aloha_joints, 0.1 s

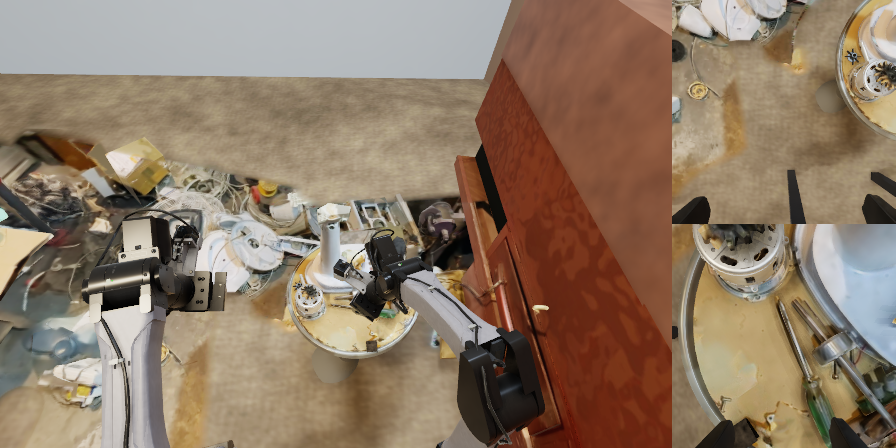R joints 20 98 75 -46 -10 -36, 355 -62 122, 26 30 -92, 84 -54 6, 58. L joints 13 76 98 -84 7 11, 272 273 311, 46 -2 -89, 0 -100 2, 92. Camera -62 26 893, 66 -3 -75, -2 -100 2
[0.228, 1.329, 1.712, -1.475, 0.129, 0.188, 1.00, 0.358, 1.703, 1.309, -0.803, -0.183, -0.630, 0.63]

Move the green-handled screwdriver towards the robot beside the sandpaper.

[0.228, 1.329, 1.712, -1.475, 0.129, 0.188, 1.00, 0.224, 1.693, 1.273, -0.814, -0.321, -0.974, 0.62]
